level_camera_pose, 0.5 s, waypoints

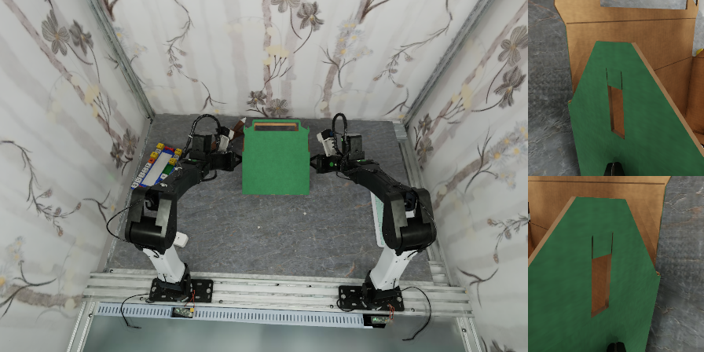R 171 859 561, -67 58 45, 74 51 44, 0. L -86 847 564, 69 55 47, 72 -52 -46, 0. Camera 974, 0 86 50, 100 0 0
R543715390433558545574551544000 L478712391569555547572448454000

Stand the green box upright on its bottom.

R540702395428524565569523569000 L487701396575521563567480428000
